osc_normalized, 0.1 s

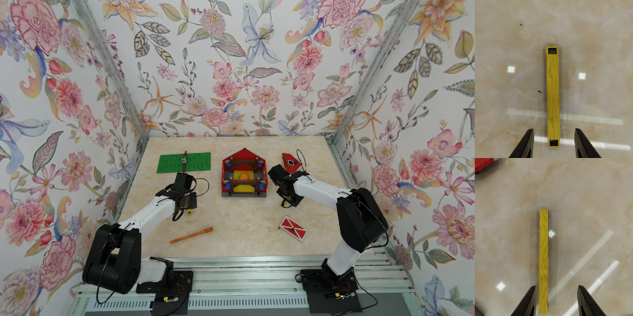R 322 -216 66, 33 -35 -88, -72 -69 0, 37. L 301 257 65, 45 4 -89, 10 -99 1, 35. Camera -130 47 872, 65 -2 -76, -1 -100 1

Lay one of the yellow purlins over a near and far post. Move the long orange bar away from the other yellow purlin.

[0.000, 0.000, 0.000, 0.000, 0.000, 0.000, 0.17, -0.002, 0.001, 0.000, 0.000, 0.000, 0.000, 0.21]
